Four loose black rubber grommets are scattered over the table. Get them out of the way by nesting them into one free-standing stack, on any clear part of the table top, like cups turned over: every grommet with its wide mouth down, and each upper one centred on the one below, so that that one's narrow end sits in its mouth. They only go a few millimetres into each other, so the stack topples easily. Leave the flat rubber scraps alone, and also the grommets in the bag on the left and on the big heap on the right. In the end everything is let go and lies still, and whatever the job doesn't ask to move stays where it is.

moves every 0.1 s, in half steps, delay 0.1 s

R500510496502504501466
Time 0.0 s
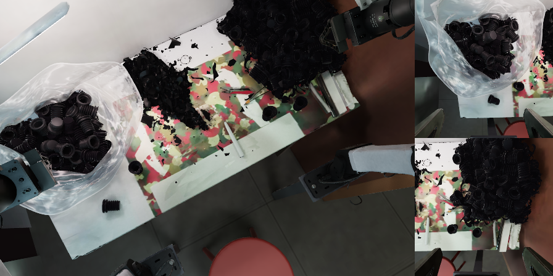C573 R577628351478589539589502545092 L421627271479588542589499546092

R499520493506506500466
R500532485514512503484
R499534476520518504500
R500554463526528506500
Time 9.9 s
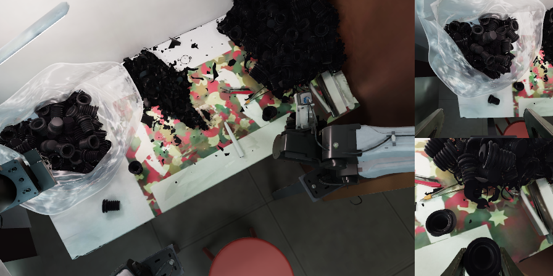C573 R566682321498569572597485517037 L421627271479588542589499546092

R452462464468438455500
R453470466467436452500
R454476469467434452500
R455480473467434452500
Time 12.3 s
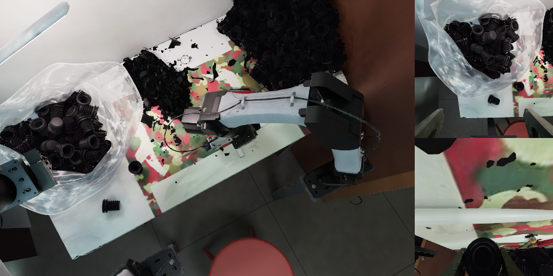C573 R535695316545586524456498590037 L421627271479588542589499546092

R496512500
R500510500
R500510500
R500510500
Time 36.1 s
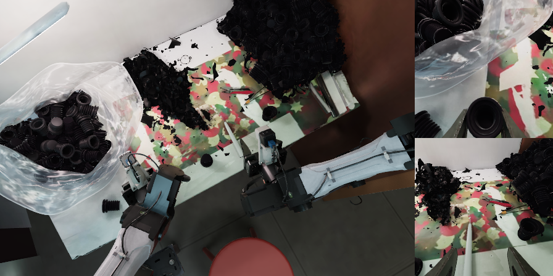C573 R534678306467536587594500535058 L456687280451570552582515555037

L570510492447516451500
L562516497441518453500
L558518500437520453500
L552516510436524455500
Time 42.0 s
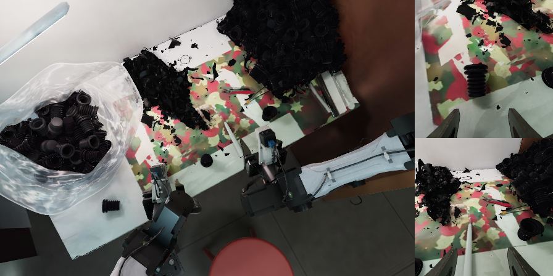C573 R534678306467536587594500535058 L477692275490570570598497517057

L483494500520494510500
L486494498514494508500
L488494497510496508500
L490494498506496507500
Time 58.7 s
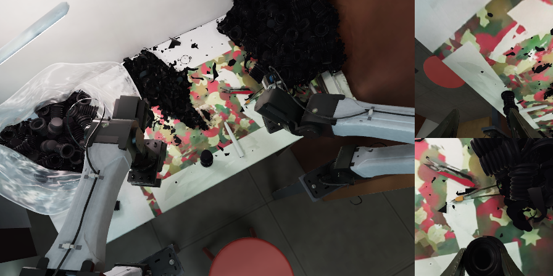C573 R551685328493588547592487538038 L476674280522597492511506599058

R478524470429466474500
R477522471430468476500
R478522474435470480500
R480522475440474482500
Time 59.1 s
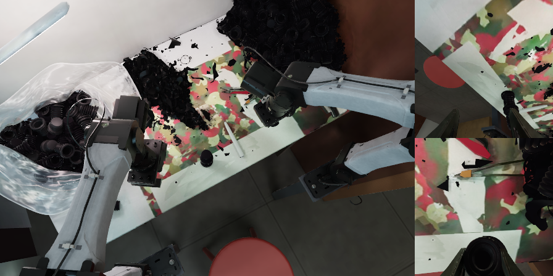C573 R550688326507599512585487552038 L476674280522597492511506599058

R483524478447476487500
R486526481452480490500
R490528483461484491500
R491528484466486493500
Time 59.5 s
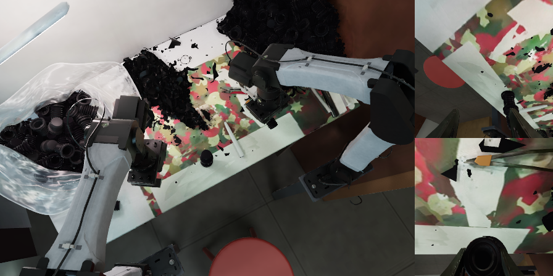C573 R548691324518598489579492561038 L476674280522597492511506599058

R493530484472490495500
R496530488475492497500
R498530488481494499500
R500530489485496500500
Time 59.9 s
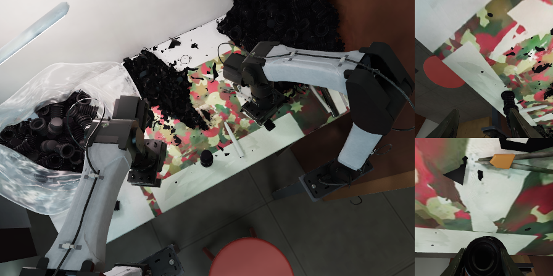C573 R547694323523595479576496565038 L476674280522597492511506599058

R499524491489498500500
R502520490489498500500
R502518490489498500500
R502516490489498500500
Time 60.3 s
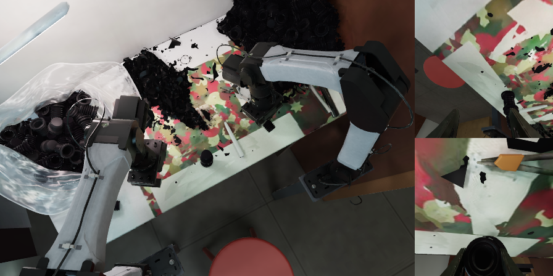C573 R547695323524595478575497566038 L476674280522597492511506599058

R502516490489498500500
R502516490489498500500
R501514492491500501500
R502508494
R502504494
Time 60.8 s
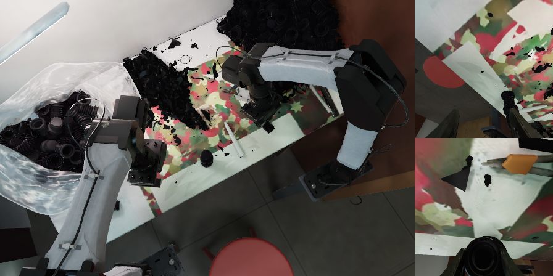C573 R547697322524594475575499567038 L476674280522597492511506599058

R504504495
R504504495
R506504496
R505502498
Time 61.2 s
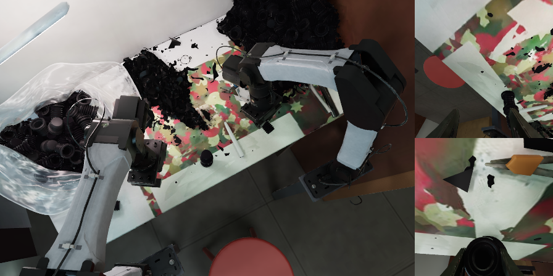C573 R547697322523594474575500566038 L476674280522597492511506599058

R505502498
R503502497
hold
hold
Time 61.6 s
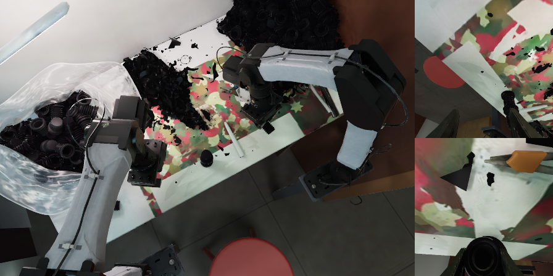C573 R547697322523594474575500566038 L476674280522597492511506599058

hold
hold
R500500500503500499521
R500500500503500499521
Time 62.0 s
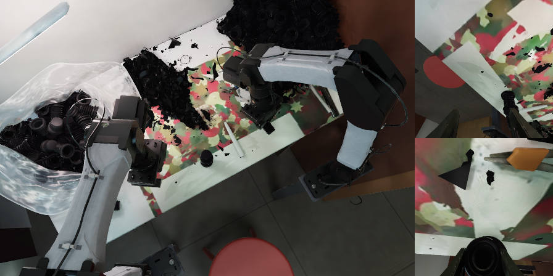C573 R547697321523594473575500566043 L476674280522597492511506599058

R500500500500500500511
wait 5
R497486503
R495474507
R489452511504500501500
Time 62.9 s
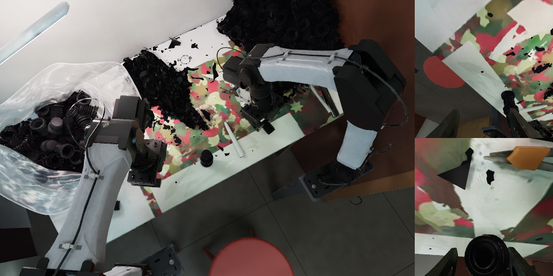C573 R548697321524593473575500566058 L476674280522597492511506599058

R479432520508500507500
R480428513519500518500
R486428503526500526500
R505444483538500535500
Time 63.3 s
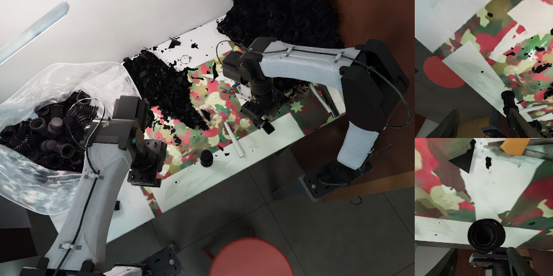C573 R547690321523594474575500566058 L476674280522597492511506599058

R521472463543500537500
R536490454545502538500
R538496459549504539500
R532496474547506538500
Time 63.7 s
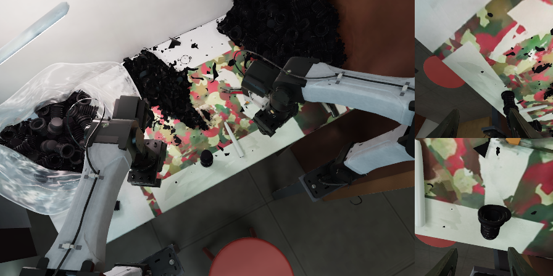C573 R549687315499600497573502568058 L476674280522597492511506599058

R527498485546508536500
R520500499540510529500
R517500505535510525500
R511498511530508521500
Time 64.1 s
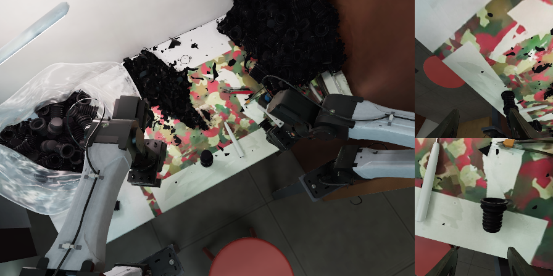C573 R553688311480596518573503569058 L476674280522597492511506599058

R511496511527508519500
R508496512522506515500
R506494511521506513500
R504494510517506511500
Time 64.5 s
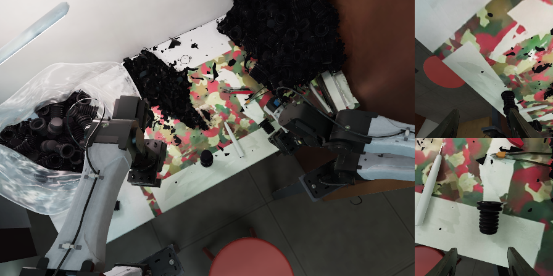C573 R554689312469590531574502568058 L476674280522597492511506599058

R504494510515506510500
R503492510512506507500
R501492509509504506500
R501492509507504505500
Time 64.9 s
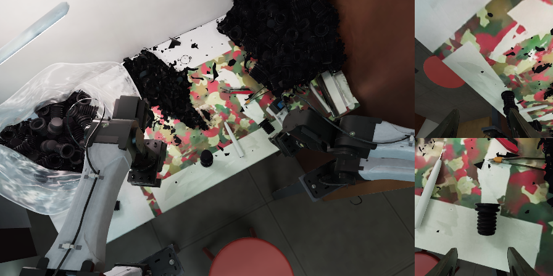C573 R554689312466587536574501567058 L476674280522597492511506599058

R501492507506504502500
R501492507506502502500
R500494506
R499496504
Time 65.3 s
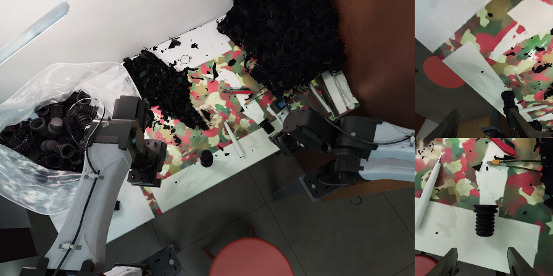C573 R555688313465586538575500567058 L476674280522597492511506599058

R499498502
hold
hold
hold
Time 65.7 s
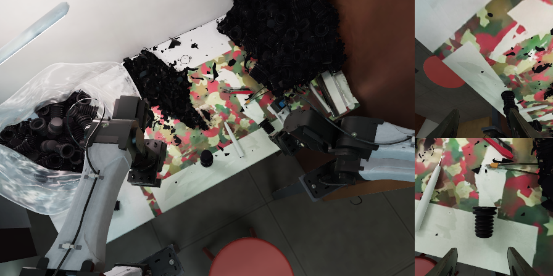C573 R555688313465585539575500566058 L476674280522597492511506599058

R496510505498502499500
R491518512498504499500
R490530515497506497500
R493538517496506494500
R498536514496506494500
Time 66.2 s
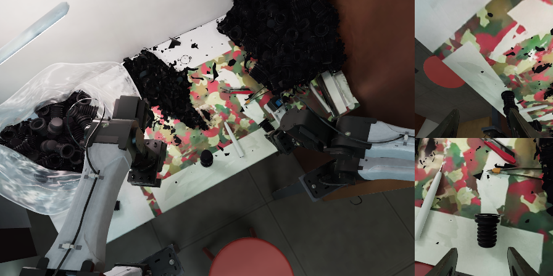C573 R552689315464584540575501566058 L476674280522597492511506599058

R497528512
R499524508
R499522508
R500522506
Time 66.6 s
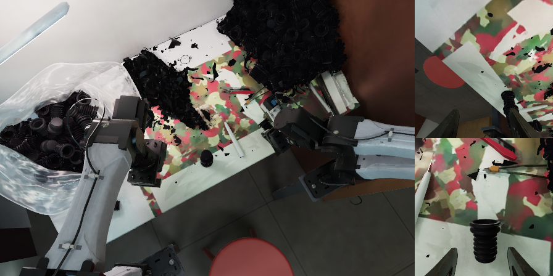C573 R551694317466585541578501563058 L476674280522597492511506599058

R498520506
R499522504
R499520502
R501516498497496497500
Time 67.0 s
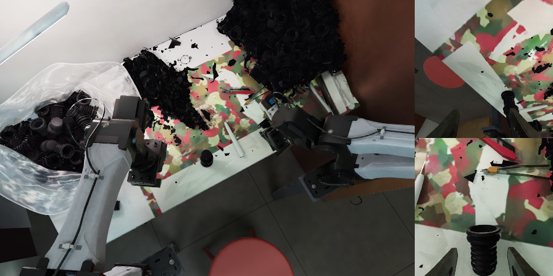C573 R550696319467585542578500562058 L476674280522597492511506599058

R501510496496496499500
R501508496496496499483
R501506496496496499483
R499504497496496499491
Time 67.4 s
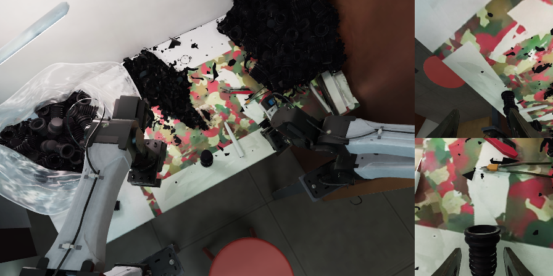C573 R550697319467585542578500562046 L476674280522597492511506599058

R499504497
R499504497
hold
R500500500500500500483
